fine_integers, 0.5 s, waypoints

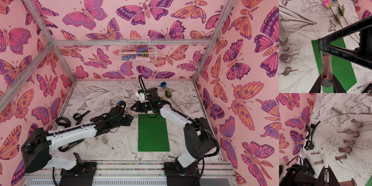R 317 -8 178, 20 82 -54, 32 -57 -75, 6. L 261 -3 155, 53 -54 -65, -27 -84 48, 19. Camera -126 -62 882, 63 1 -78, 0 -100 -1
31657,-807,17829,-21539,-2407,-4100,623,26139,-267,15490,24276,-1346,8275,1941

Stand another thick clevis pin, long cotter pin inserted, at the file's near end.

31276,-863,17929,-21557,-2403,-3927,0,26179,-221,15485,24294,-1328,8308,0
